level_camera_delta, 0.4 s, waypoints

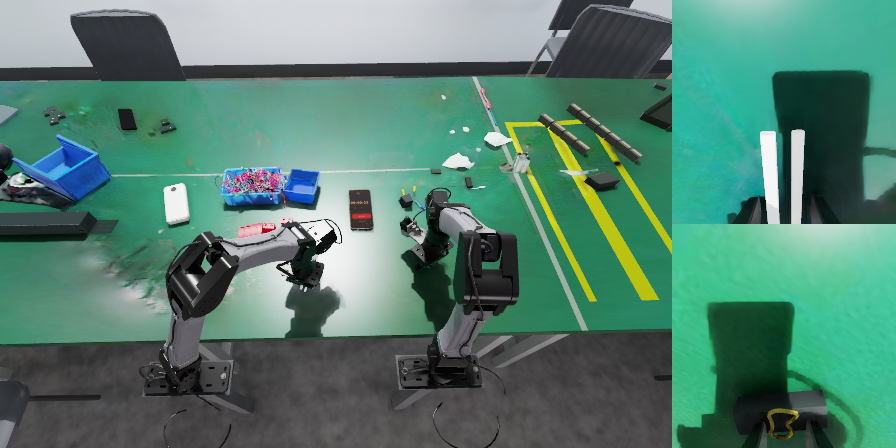R 264 963 467, 1 100 -1, 79 0 61, 25. L -84 976 407, 1 100 -1, 95 -1 -32, 31. Camera 989, 0 85 52, 100 0 0

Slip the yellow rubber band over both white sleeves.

R498502498499499500492 L499500501500500501491
